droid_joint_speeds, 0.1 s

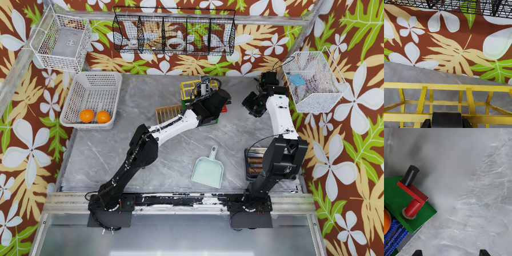R joints -5 98 91 -61 -12 38, 395 -302 183, 37 19 -91, -57 -73 -38, 45. L joints -53 138 128 -22 -63 -31, 475 -86 231, 95 21 -25, 22 -98 0, 23. Camera -161 -26 981, 49 -2 -87, 0 -100 2

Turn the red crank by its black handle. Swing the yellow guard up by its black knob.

[-0.02, -0.22, -0.20, 0.09, 0.07, -0.27, 0.50, 0.15, 0.15, 0.08, 0.47, 0.16, 0.41, 0.77]
